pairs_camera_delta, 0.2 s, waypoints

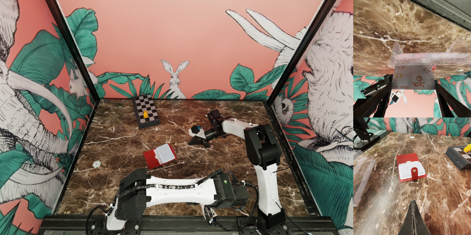R 72 137 952, -86 45 27, -20 -75 63, 0. L 79 278 720, -21 17 96, -94 25 -24, 84. Camera 878, 2 -63 -77

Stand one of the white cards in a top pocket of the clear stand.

R: position x=+0 y=+0 z=+0 rotation rx=+0.1 ry=-0.1 rz=-0.1 | L: position x=-1 y=+1 z=+2 rotation rx=+0.2 ry=+0.0 rz=-0.1 grip=-2
